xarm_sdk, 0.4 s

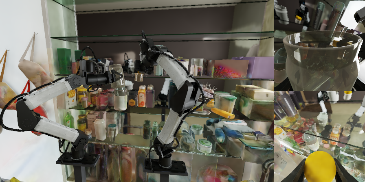R 235 -74 561, 81 39 -43, 36 -92 -15, 52. L 191 54 529, 76 -65 -3, -61 -72 33, 82. Camera -650 -167 637, 97 12 -21, 12 -99 0
right.set_servo_cartesian([234.9, -74.0, 561.2, -160.8, -62.7, 4.3])
right.set_gripper_position(473)
left.set_servo_cartesian([191.2, 54.4, 528.6, 94.4, -70.7, 45.2])
left.set_gripper_position(745)

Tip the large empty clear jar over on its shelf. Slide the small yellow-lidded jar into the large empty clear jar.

right.set_servo_cartesian([219.4, -67.7, 531.8, -154.5, -53.0, 5.1])
right.set_gripper_position(332)
left.set_servo_cartesian([164.8, 21.4, 483.7, 94.1, -60.9, 31.9])
left.set_gripper_position(511)
